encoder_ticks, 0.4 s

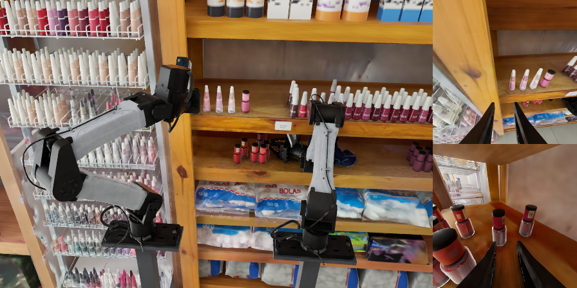R joints -7 142 61 73 -66 -9, 484 -137 32, 52 85 -6, 85 -52 1, 34. L joints -38 42 46 -22 -31 -10, 269 133 312, 96 -9 -26, -9 -100 1, 32. Camera -695 -38 749, 85 8 -53, 9 -100 0
1967,3669,2740,2880,1302,1948,34,1615,2524,2567,1802,1690,1933,32

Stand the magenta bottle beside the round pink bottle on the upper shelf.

1973,3671,2743,2881,1306,1953,33,1615,2524,2567,1802,1690,1933,33
